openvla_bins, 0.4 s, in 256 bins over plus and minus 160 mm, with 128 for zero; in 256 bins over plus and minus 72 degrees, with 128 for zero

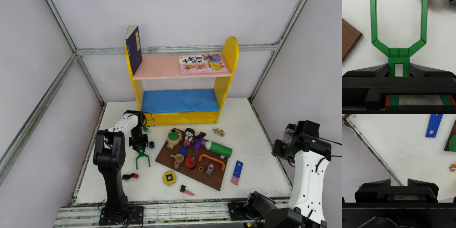R 488 175 703, 23 31 92, -89 -32 33, 32. L -171 210 897, 7 82 57, -97 18 -13, 27. Camera 877, -2 -65 -76

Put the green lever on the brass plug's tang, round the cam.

128 128 128 128 128 128 88 146 112 104 131 117 116 42
